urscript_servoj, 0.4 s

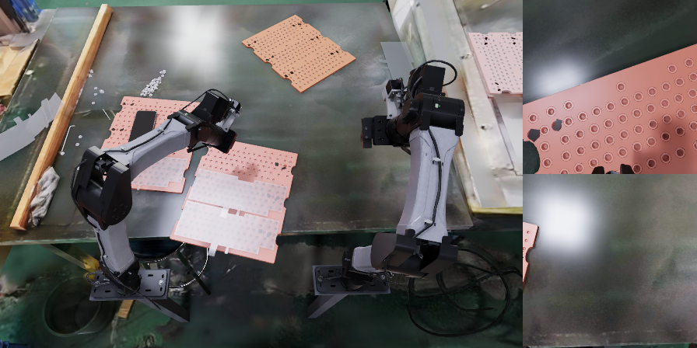R joints -14 76 99 -85 -5 -12, 273 -358 307, 47 -1 -88, -1 -100 0, 92. L joints -35 107 87 -36 0 -1, 400 38 131, 45 -30 -84, -56 -83 0, 11. Camera -194 -45 932, 51 -2 -86, -2 -100 1
servoj([-0.2357, 1.3332, 1.7238, -1.4756, -0.0862, -0.2021]) # right
rq_move(0) # right
servoj([-0.6027, 1.8730, 1.5158, -0.6274, -0.0008, -0.0160]) # left
rq_move(224) # left

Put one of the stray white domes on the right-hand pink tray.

servoj([-0.6583, 1.9878, 1.5155, -0.5295, 0.0043, -0.0104]) # left
rq_move(233) # left
